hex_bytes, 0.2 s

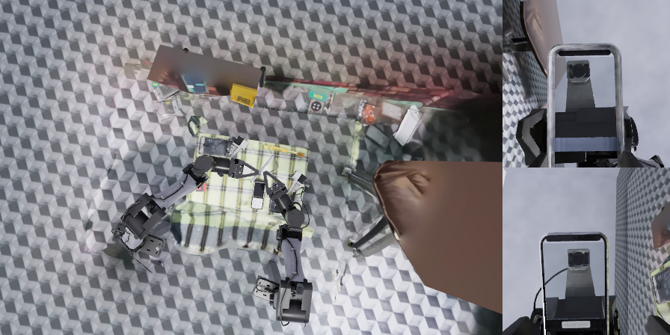R 56 1122 36, -50 1 86, 5 100 2, 85. L 14 1115 45, 98 -5 -18, -6 -100 -6, 52. Camera 1331, 0 100 5, 100 0 0

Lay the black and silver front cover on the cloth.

8077F884A7FE8017F512480080080080080080079B
